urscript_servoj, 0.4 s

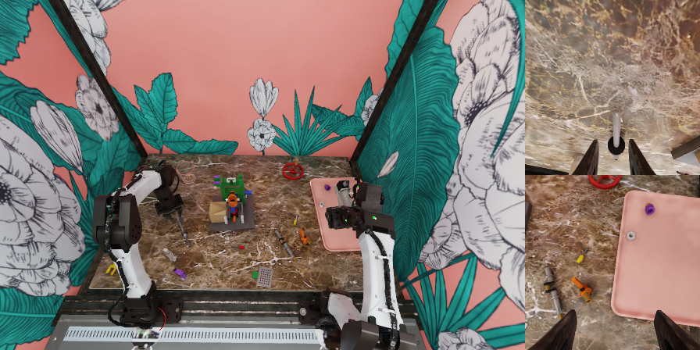R joints -12 61 64 -60 -13 -19, 266 -327 222, 57 10 -81, 17 -99 0, 68. L joints 0 114 85 -70 4 -31, 333 294 53, -16 -8 -98, 52 -85 -1, 29. Camera -122 -60 910, 63 -1 -78, 1 -100 2
servoj([-0.2155, 1.0620, 1.1244, -1.0468, -0.2199, -0.3287]) # right
rq_move(65) # right
servoj([0.0050, 1.9821, 1.4892, -1.2300, 0.0772, -0.5393]) # left
rq_move(174) # left

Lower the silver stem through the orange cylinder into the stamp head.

servoj([-0.2155, 1.0630, 1.1236, -1.0468, -0.2199, -0.3287]) # right
rq_move(64) # right
servoj([-0.0081, 1.9616, 1.3974, -1.1055, 0.0635, -0.5522]) # left
rq_move(177) # left
